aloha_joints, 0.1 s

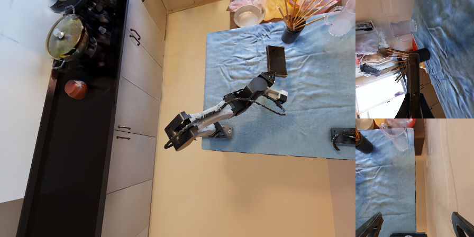R joints -13 76 98 -84 -6 -10, 269 -355 255, 48 0 -88, -2 -100 -1, 93. L joints -55 62 27 14 -15 93, 239 48 115, 73 -59 -35, -18 34 -92, 14. Camera -100 197 868, 17 33 -93, 7 -95 -32
[-0.952, 1.089, 0.463, 0.246, -0.254, 1.626, 0.15, -0.225, 1.326, 1.714, -1.472, -0.100, -0.181, 1.00]

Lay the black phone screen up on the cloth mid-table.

[-1.042, 1.251, 0.360, 0.511, -0.287, 1.640, 0.00, -0.225, 1.326, 1.714, -1.472, -0.100, -0.181, 1.00]
